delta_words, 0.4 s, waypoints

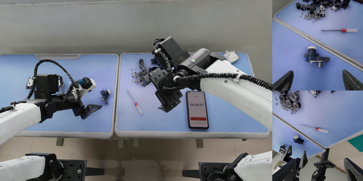R 38 567 239, -41 91 6, 54 29 -79, 85. L -193 656 268, 68 64 36, 50 -4 -86, 87. Camera 711, -4 91 41, 100 4 0

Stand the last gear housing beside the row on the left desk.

R right 6 up 6 near 5 tipaway 1 ccw 1 tipleft 1 open 1 L right 8 up 9 away 5 tipaway 3 cw 1 tipright 2 close 1
